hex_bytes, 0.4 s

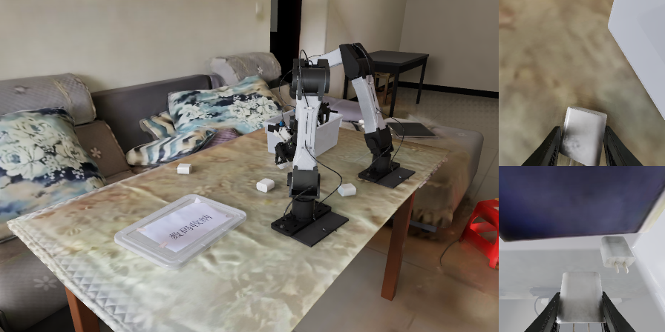R 303 454 1483, 33 92 -22, 59 -2 81, 41. L 124 522 1284, -33 76 56, 86 0 50, 47. Camera 553, 0 39 92, 100 0 0

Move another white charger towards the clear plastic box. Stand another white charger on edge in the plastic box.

81280082C8047D77E7AC57DD7F982480080080098B
